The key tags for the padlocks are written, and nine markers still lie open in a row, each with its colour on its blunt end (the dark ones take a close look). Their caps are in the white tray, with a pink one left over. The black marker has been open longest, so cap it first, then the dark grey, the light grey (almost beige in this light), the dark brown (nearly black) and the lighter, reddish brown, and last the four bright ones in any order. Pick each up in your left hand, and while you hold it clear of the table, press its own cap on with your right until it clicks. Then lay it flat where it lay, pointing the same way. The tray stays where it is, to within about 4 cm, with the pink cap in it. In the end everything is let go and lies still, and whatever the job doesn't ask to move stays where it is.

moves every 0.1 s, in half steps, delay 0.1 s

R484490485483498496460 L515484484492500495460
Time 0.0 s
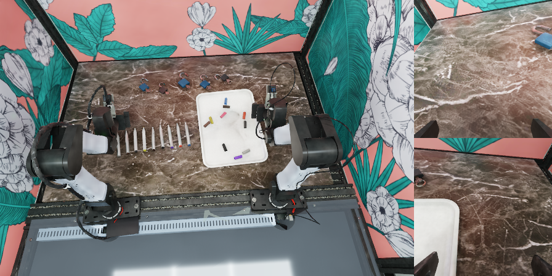C562 R563704400504543590600493499091 L399704389475545586597517519091

R469482468467496495460 L532466469482498491460
R456470455459496493460 L547452454480498487460
R450474449455496492474 L555450448477496488478
R464506441453500491484 L543480445473494490489
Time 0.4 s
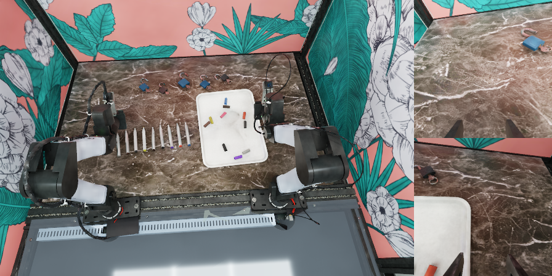C562 R557697397501551586600491504035 L405696385479549585598514516036

R469526430447502490500 L541500433468492491500
R470524426449502491500 L542504427468490491500
R463508428455502492500 L547494428472490491500
R459500431459502493500 L548488429475488491500
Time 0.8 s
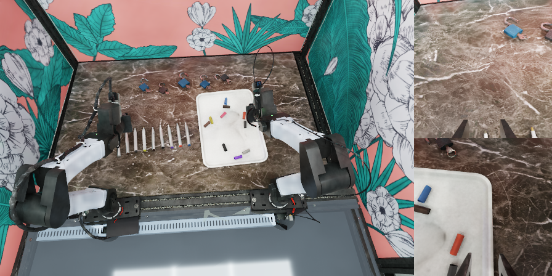C562 R548698388500571570599489511026 L416693375484561577599509513030

R460502429459502493500 L544490428476488494500
R460504426458502492500 L545496424476486494500
R461510425458502492500 L543498423476486494500
R460518422456500491500 L541498422476484494500
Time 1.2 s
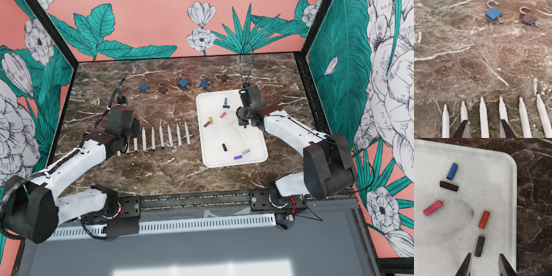C562 R538696379499582557598490516026 L427692365488570570599505512030

R465522422456500491500 L536498426477484495500
R463522421454500489500 L536502426477482495500
R457522420453500491500 L536506426476482496500
R461520427457498493500 L527508436478482498500
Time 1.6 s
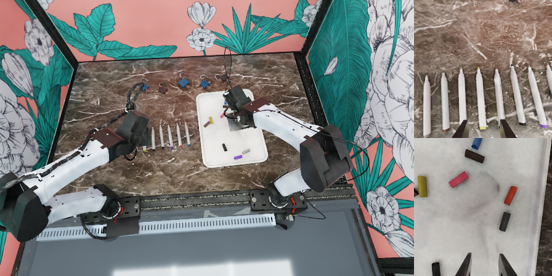C562 R529699370500591540597490522026 L438692355492578562599500513030

R467522429457498493500 L520510444478482500500
R473522435458498494500 L511510450481484500500
R473520439460498496500 L511508457483486501500
R480518446467498495500 L507506464486488500500
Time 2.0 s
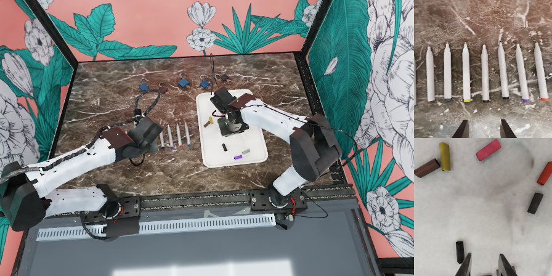C562 R523702363500597524596493526026 L444694348492584554599499517030

R486514452469498497500 L502502475489492502500
R489512457472498496500 L495502482491494503500
R491510463474498495500 L493500488492496505500
R492510464474496495500 L492500490494498506500
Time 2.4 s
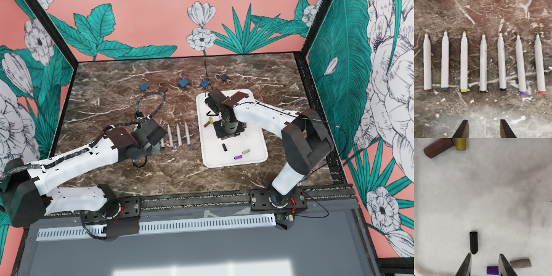C562 R519704359500599513596496527026 L445694346491585551598498520030

R494510465477496495500 L494498491495500504500
R496508466477496495500 L493498493497500505500
R496508466477496495500 L494498494
R498506470480496494500 L496498495
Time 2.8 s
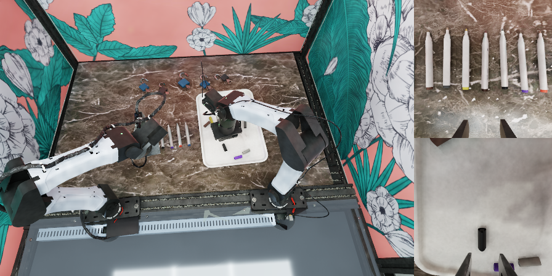C562 R517705357500600506596498529026 L444694345490586550598499521030

R503504473484498495500 L498500496
R505500477489498495500
R507500478489498495500
R509500479490498493500
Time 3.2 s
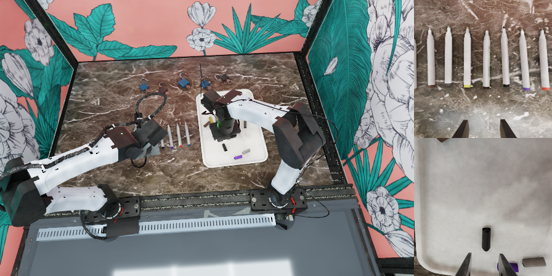C562 R517706357499600505596499529026 L444694344490586549598500520030

R509500479490498493500
R506500483492498495500
R505500489495498497500
R504500493
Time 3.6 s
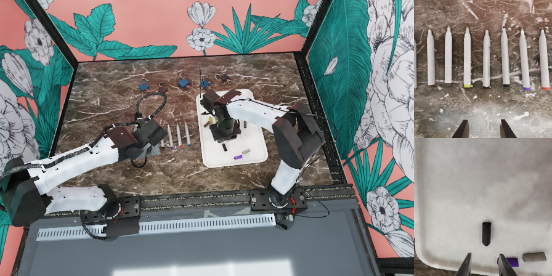C562 R517706354501600501595498530026 L444694344490586549598500520030

hold
hold
hold
hold
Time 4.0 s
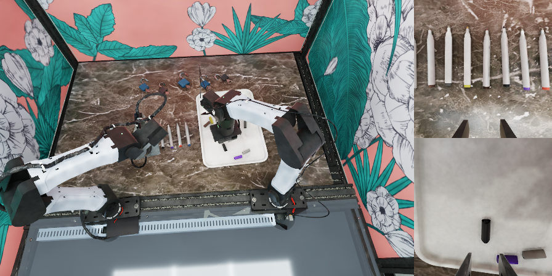C562 R518706354502600500595498530026 L444694344489586549598500520030

R499512502 L512500529
R498522503503496502500 L526502555
R499530502502494501500 L534520572
R503536499 L538538574503502495500
R503532499 L535546561503504495500
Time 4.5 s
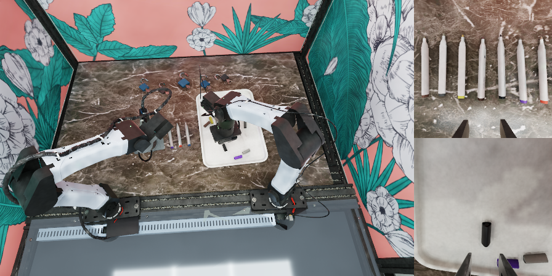C562 R518708354502600500595498531026 L447698352485587548597504522030

R503530499 L532548550503506492500
R501526498 L528544537504506491500
R501526498 L522540529504506491500
R502524497 L516540520500506493500
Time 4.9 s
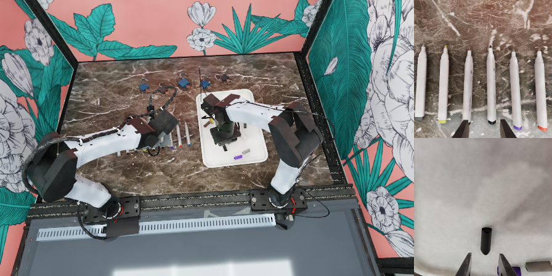C562 R518711354501600501595498532026 L450705359486586550598503522030

R504520498 L510534511499504494500
R504522498 L507522507497504493500
R504526498 L504516500496504495500
R505526496 L502512497496504495500
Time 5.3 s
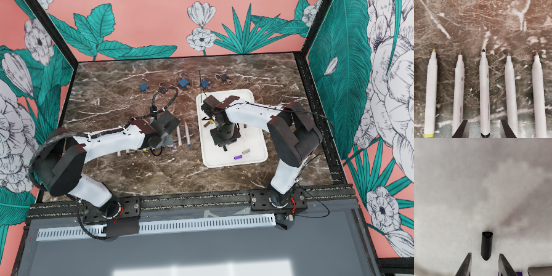C562 R518713354501600501595499532026 L451707361488585551598501521030

R505528496 L500514496495504497500
R505526496 L500514496495504497500
R504524498 L499514494495502497500
R505522496 L499512494
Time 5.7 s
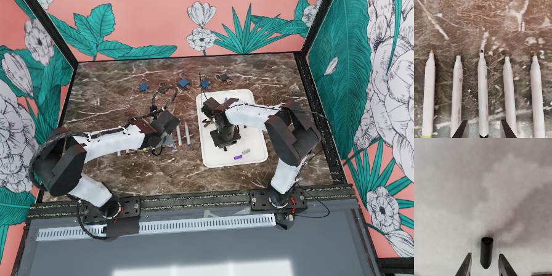C562 R518715353502600501595498532026 L452708361489586550598501521030

R505522496498498499500 L500508496
R506518494 L501504498
R506516494
R505512496
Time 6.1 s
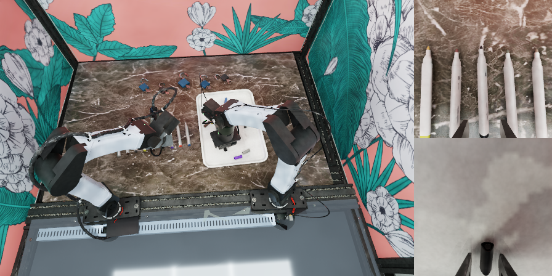C562 R518716353502600500595498533026 L452709360490587549598500520030

R505512496
R505512496
R505512496
R505510496
R504506498
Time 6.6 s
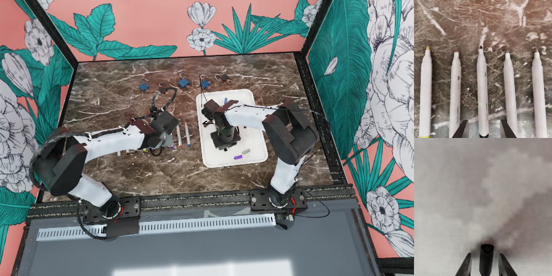C562 R518717353502600500594498533026 L452709360490587549598500520030

R503504499
R503504499
R503502499500502500474 L497512512503500499500
R503502499500502500474 L494522527504498498500
R504496498499502497490 L494530534
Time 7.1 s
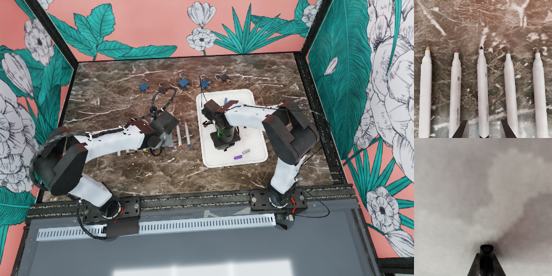C562 R518717353501600500594499533011 L451711361489587549598501521030

R506496499499500497490 L499530538
R506480499499502497490 L505524529
R503464499 L507522522504504498500
R503452499 L507516512
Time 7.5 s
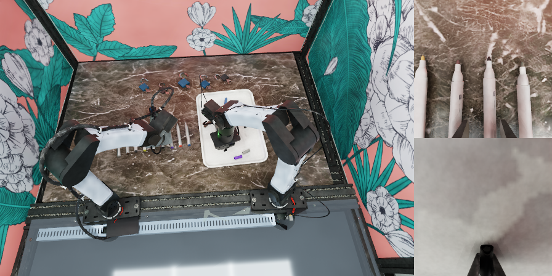C562 R518717352502600499594498533011 L449716365488586549597501522030

R500442504 L507512507
R498440506 L505508503501502498500
R500448504 L504508500
R500454504 L503508499
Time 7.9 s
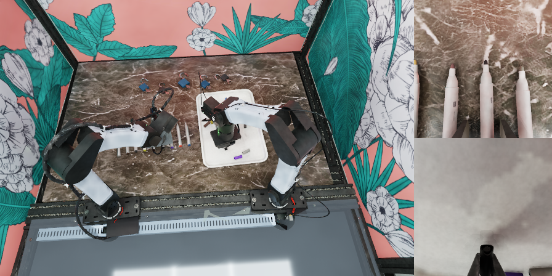C562 R518712353503600498594498533011 L449717366489586550598500522030

R500458504 L501508498
R500456504 L502508497
R498454506505502503490 L502508497
R497452505505502503490 L501508498
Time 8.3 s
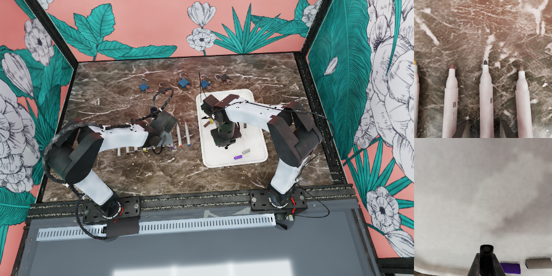C562 R519710352503600498594498533011 L449717366489586550598500521030

R496456507505502503490 L502508497
R498464506505502503490 L502508497
R500470504505502503490 L502508497
R500472504505502503490 L502508497
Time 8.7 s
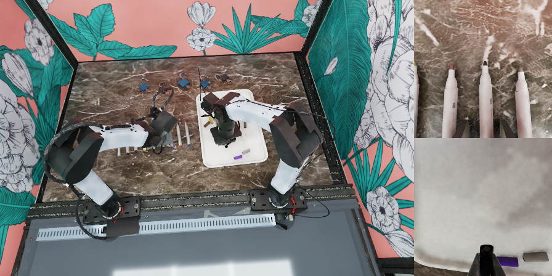C562 R519708352503600498594498533011 L450717366489586551598500521030

R498472506505502503490 L502508497
R498474506505502503490 L500508496
R497476508505502503490 L500508496
R498484506 L502508497
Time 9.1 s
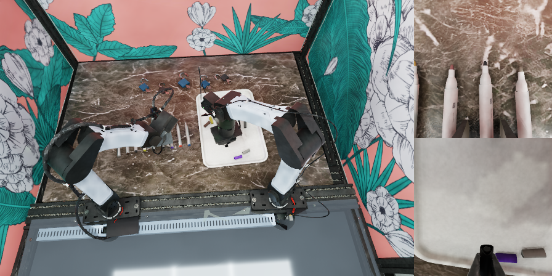C562 R518705353502600499594499533011 L450717366489586551598500521030

R501494503 L500508496
L500508496
L500508496
L500508496
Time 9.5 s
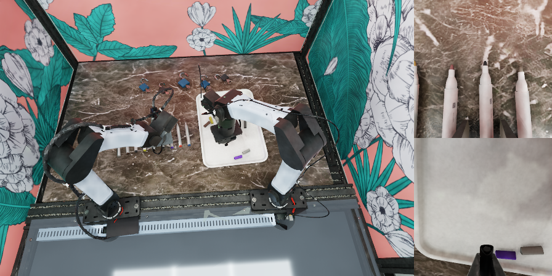C562 R518704353502600499594499533011 L450717366489586551598500521030

L500508496
R496490507507512507490 L500508496496500500470
R491480513513526513490 L502506497496500500470
R484474525517536521490 L503506495496502500489
R479478532518542524490 L503506495496502500490
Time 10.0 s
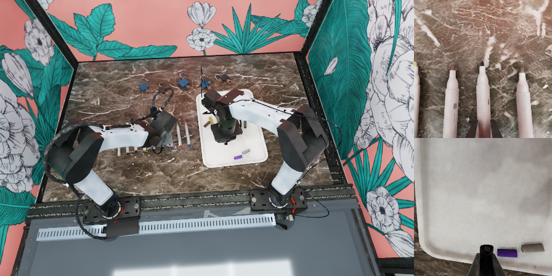C562 R517701354497600504597502525011 L449717367488585551598500522011

R476488541515544524490 L503490495496502500490
R472496546514544526490 L503474495
R465498554515544529490 L503458495
R460496558515544531490 L502440497
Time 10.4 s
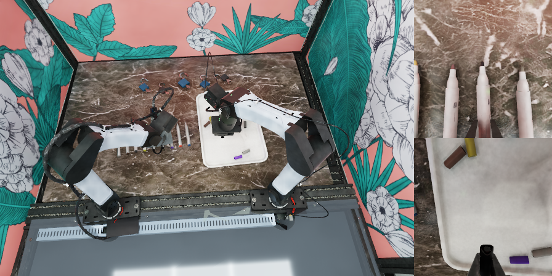C562 R514699360488598514599511504011 L449717366488587549598502521011

R455494562514544533490 L506434502496512488490
R454496563513544535490 L509436504493524478490
R450500566512542536490 L514444500487532472490
R449504567511542538490 L527450496486540470490
